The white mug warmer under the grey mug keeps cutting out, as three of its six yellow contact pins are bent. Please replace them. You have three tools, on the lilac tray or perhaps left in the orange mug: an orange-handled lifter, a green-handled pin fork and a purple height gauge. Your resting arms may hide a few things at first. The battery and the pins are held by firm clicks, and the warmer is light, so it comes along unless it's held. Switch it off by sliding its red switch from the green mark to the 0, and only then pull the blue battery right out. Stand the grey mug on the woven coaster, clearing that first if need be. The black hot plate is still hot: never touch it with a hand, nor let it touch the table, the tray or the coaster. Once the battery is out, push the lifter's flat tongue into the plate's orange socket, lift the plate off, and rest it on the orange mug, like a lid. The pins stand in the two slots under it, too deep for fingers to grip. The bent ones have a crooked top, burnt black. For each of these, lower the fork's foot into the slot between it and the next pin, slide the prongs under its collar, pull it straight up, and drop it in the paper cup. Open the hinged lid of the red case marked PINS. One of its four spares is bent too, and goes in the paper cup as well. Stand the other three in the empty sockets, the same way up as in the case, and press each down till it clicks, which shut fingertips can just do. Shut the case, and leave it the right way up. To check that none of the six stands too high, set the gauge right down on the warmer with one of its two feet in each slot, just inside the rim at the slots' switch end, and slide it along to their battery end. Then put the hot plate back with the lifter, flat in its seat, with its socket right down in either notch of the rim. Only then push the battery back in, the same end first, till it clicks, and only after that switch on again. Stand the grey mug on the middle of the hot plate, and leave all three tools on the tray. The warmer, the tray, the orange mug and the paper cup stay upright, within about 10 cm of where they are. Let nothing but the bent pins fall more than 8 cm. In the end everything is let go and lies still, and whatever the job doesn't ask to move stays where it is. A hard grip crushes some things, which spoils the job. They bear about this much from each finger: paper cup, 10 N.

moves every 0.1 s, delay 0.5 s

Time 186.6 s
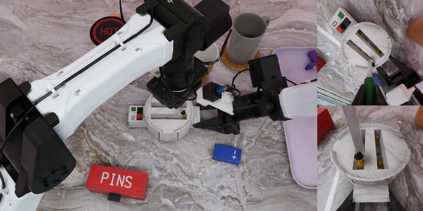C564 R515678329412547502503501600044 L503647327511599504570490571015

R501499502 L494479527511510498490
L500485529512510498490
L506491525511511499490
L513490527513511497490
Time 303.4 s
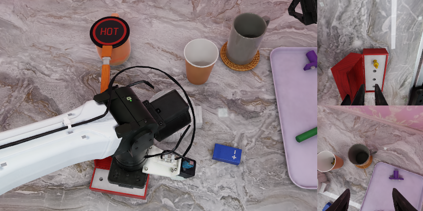C564 R563619360481582553594501533064 L478663292493600494485493401015

L506490497503499495500
L507489499503499495500
L508489500503499495500
L508488500503499495500
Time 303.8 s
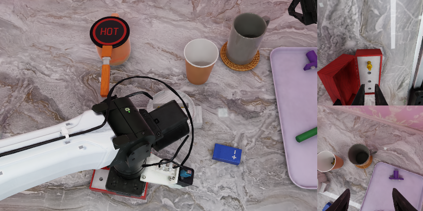C564 R563619360481582553594501533064 L477665290493600495484494402015

L507488500503499495500
L507488500503499496500
L506490500503499496500
L505493501502500498500
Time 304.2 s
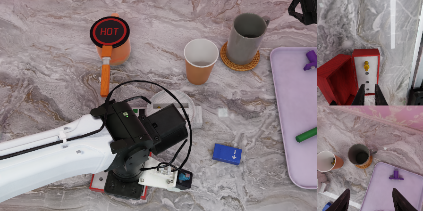C564 R563619360481582553594501533064 L476665289493600495483494402015

L503496502
L503497502
L503497502
L502498502
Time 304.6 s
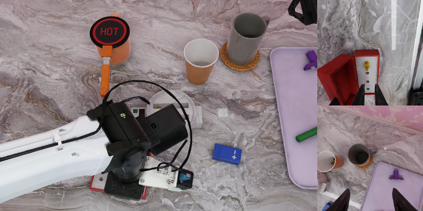C564 R563619360481582553594501533064 L477664288495600496484496401015

hold
hold
hold
L500508501499500500500
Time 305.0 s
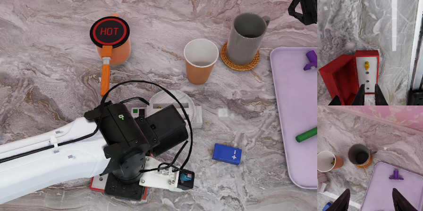C564 R563619360481582553594501533064 L478663288497600497484497401015

L500515502
L500520503498499500500
L499523501
L497524499497499502500
L497522499497499502500
L496521499497499502500
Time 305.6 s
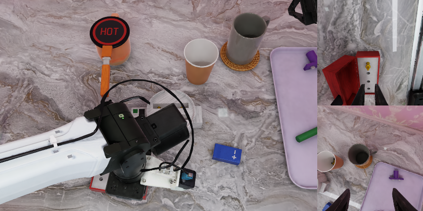C564 R563619360481582553594501533064 L479662289497600498484497401015

L496521499497499502500
L495521498497499502500
L495520498497499502500
L495516498497499502500
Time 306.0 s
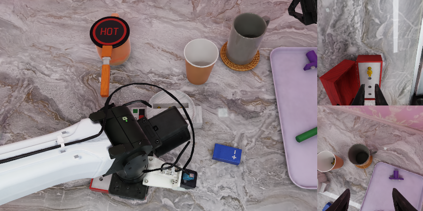C564 R563619360481582553594501533064 L479666289498600498484498401015

L495514498497499502500
L494512498497499502500
L494512497497499502500
L493512497497499502500
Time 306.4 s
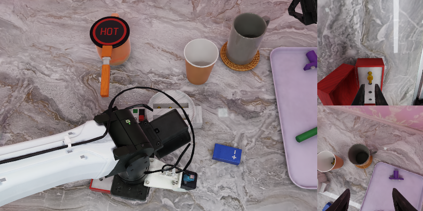C564 R563619360481582553594501533064 L480669289498600498484498401015

L493512497497499502500
L494510497497500502500
L498505498
L500502499
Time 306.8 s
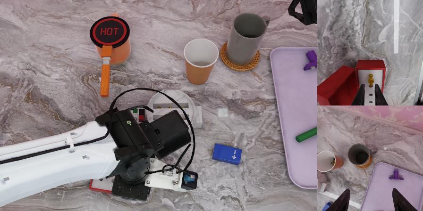C564 R563619360481582553594501533064 L480669290498600498484498401015

hold
hold
hold
hold
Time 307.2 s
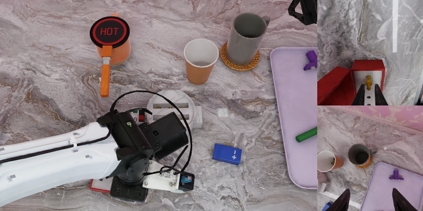C564 R563619360481582553594501533064 L478672289496600496485496401015

L499500500500500501484
L499500500500500500484
hold
hold
hold
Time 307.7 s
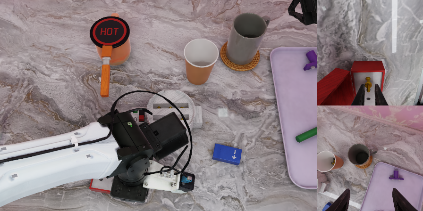C564 R563619360481582553594501533064 L479672289497600496485495401015

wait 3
L500490500
L500481500
L500465500
L501450501
L502438503
L500434504
L501448514500498501498
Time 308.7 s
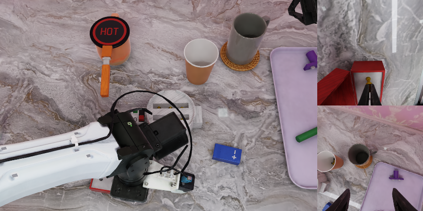C564 R563619360481582553594501533064 L479672289497600495484495401004

L501463524499496502498
L502476531498495503498
L505491536498495504497
L508497537498496503498
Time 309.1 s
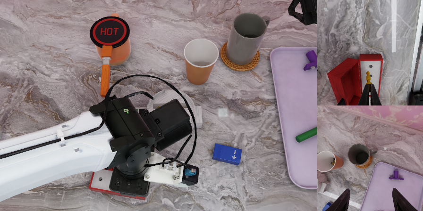C564 R563619360481582553594501533064 L480660290498600496485496401004

L510499539499496501498
L508498527
L508502526500498500498
L509505525500498500498
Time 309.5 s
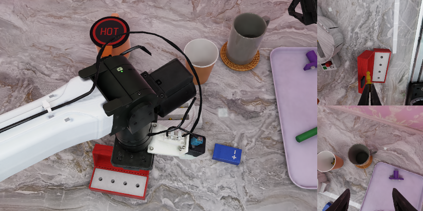C564 R563619360481582553594501533064 L483649299499600497490497401004

L511507529500497500498
L509508527500497500498
L507504519
L507501515501499499498
